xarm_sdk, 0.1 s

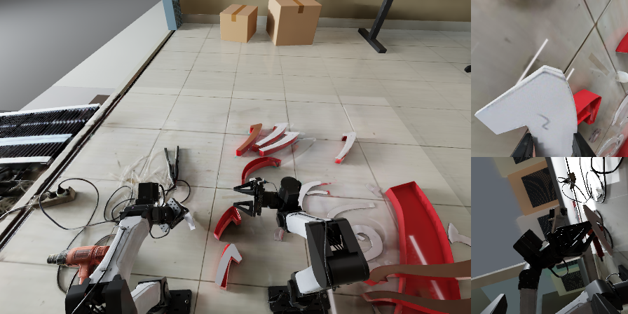R 280 -31 202, 13 99 -2, -33 3 -94, 70. L 265 170 115, 43 -44 -79, 49 -63 61, 33. Camera -119 -8 854, 67 -3 -74, -4 -100 1
right.set_servo_cartesian([279.5, -30.8, 201.8, -90.9, 19.3, -8.0])
right.set_gripper_position(626)
left.set_servo_cartesian([265.2, 170.3, 115.1, 142.5, -3.2, 40.2])
left.set_gripper_position(294)

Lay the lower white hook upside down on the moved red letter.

right.set_gripper_position(627)
left.set_servo_cartesian([278.3, 138.8, 146.1, 127.5, 2.9, 42.9])
left.set_gripper_position(256)
